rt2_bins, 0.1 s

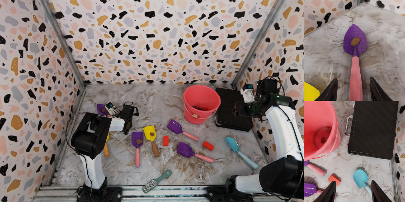R 320 -375 246, 48 -3 -88, -6 -100 0, 56. L 417 304 60, 60 60 -53, 71 -71 -1, 47. Camera -138 67 871, 65 -1 -76, -1 -100 0

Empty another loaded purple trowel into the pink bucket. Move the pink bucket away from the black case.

0 138 133 126 132 120 117 100 128 128 128 128 128 128 128
